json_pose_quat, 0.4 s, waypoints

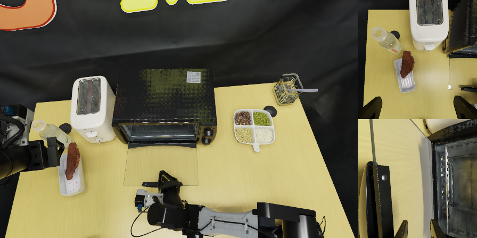R 229 93 63, 85 28 -45, 49 -9 87, 29. L 275 378 316, 49 0 -87, 2 -100 1, 92. Camera 75 38 835, 44 -3 -90, -9 -100 -1
{"right": {"position": [0.229, 0.093, 0.063], "rotation": [0.252, 0.579, 0.625, 0.460], "gripper": 0.029}, "left": {"position": [0.275, 0.378, 0.316], "rotation": [0.001, 0.967, 0.009, 0.255], "gripper": 0.092}}

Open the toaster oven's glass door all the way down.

{"right": {"position": [0.250, 0.081, 0.077], "rotation": [0.280, 0.571, 0.624, 0.453], "gripper": 0.036}}
